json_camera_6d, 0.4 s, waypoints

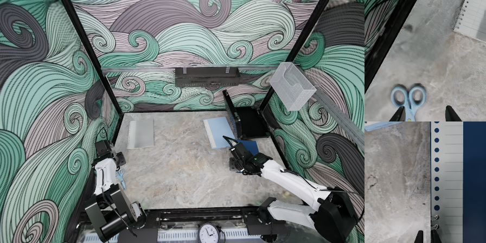R 297 242 823, 3 30 95, 99 9 -6, 7. L -366 227 833, -20 25 95, 87 -40 29, 40. Camera 889, -1 -64 -76
{"right": {"position": [0.297, 0.242, 0.823], "rotation": [0.107, -0.950, 0.294, 0.994, 0.094, -0.058], "gripper": 0.007}, "left": {"position": [-0.366, 0.227, 0.833], "rotation": [-0.447, -0.884, 0.137, 0.871, -0.396, 0.290], "gripper": 0.040}}

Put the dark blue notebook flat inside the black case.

{"right": {"position": [0.353, 0.223, 0.823], "rotation": [0.013, -0.963, 0.270, 0.999, 0.023, 0.034], "gripper": 0.000}, "left": {"position": [-0.357, 0.287, 0.816], "rotation": [-0.534, -0.817, 0.216, 0.819, -0.436, 0.372], "gripper": 0.040}}
